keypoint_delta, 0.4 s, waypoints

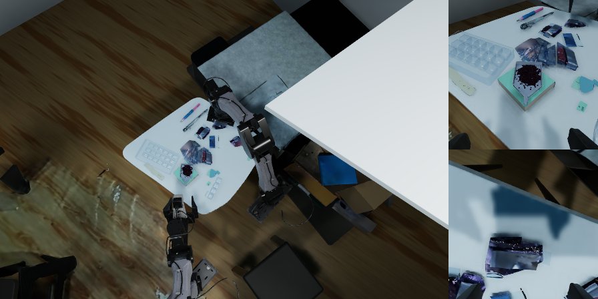R -13 1317 532, 1 100 -1, 97 -1 -24, 70. L -170 1262 179, -5 42 91, 100 -1 6, 80. Camera 1368, 0 96 29, 100 0 0

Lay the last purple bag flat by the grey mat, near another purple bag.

R554475430504500437500500563 L500498500505504498496503499
